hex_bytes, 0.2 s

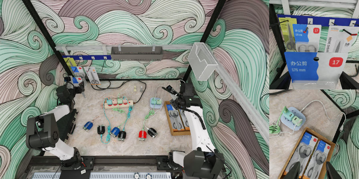R 272 650 441, 6 79 60, 79 -40 45, 46. L -448 642 604, 0 10 99, 100 -4 1, 84. Camera 883, -1 77 64, 100 1 0

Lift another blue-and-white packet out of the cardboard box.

71488B86587A6EA9628547EE7C28808197E77EC2E0
